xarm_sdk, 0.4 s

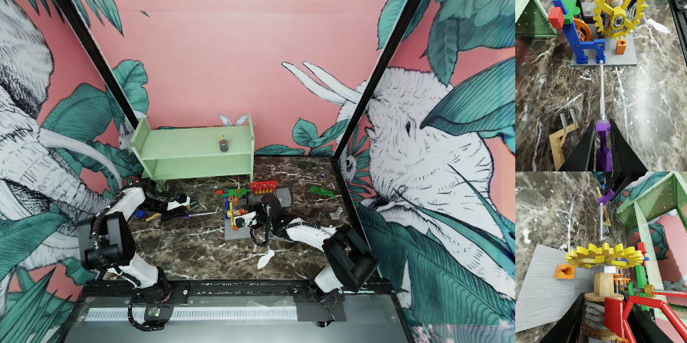R 288 -3 119, 41 76 -50, 71 8 70, 48. L 290 256 110, 11 -68 -72, -99 -13 -3, 17. Camera -106 -46 891, 63 -2 -77, -1 -100 2
right.set_servo_cartesian([287.5, -3.1, 118.8, 125.5, -30.4, 132.1])
right.set_gripper_position(436)
left.set_servo_cartesian([290.3, 255.8, 110.4, -177.7, -43.7, -84.2])
left.set_gripper_position(159)

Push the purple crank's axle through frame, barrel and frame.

right.set_servo_cartesian([287.3, -2.9, 119.0, 125.6, -30.4, 132.1])
right.set_gripper_position(42)
left.set_servo_cartesian([299.8, 236.1, 108.0, -179.8, -44.6, -83.5])
left.set_gripper_position(0)
